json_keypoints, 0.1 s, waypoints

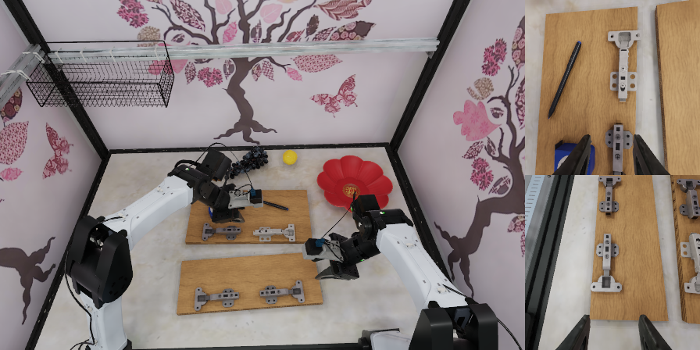R 191 -186 146, -3 65 -76, 100 5 0, 44. L 362 13 138, 12 -49 -86, -99 2 -15, 37. Camera -115 -47 891, 63 -1 -77, -2 -100 -1
{"right": {"points": [194.5, -263.5, 237.3, 158.8, -187.7, 145.6, 222.7, -184.3, 145.8]}, "left": {"points": [347.6, 72.3, 240.8, 333.7, 13.5, 133.2, 390.3, 12.2, 141.9]}}

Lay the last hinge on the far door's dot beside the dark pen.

{"right": {"points": [195.1, -263.9, 237.0, 159.2, -187.4, 145.9, 223.5, -184.3, 145.8]}, "left": {"points": [343.6, 96.0, 242.5, 325.9, 35.6, 136.3, 383.4, 34.4, 143.2]}}
